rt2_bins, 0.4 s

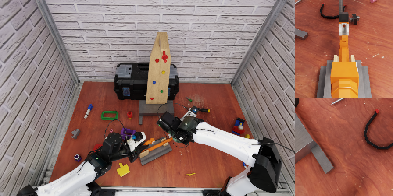R 294 -115 174, 66 -27 -70, -55 -81 -21, 12. L 200 70 138, 42 -83 -38, -89 -45 0, 16. Camera -116 65 887, 63 -1 -78, 1 -100 1

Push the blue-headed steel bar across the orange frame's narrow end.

0 128 127 128 128 128 128 236 128 128 128 128 128 128 229
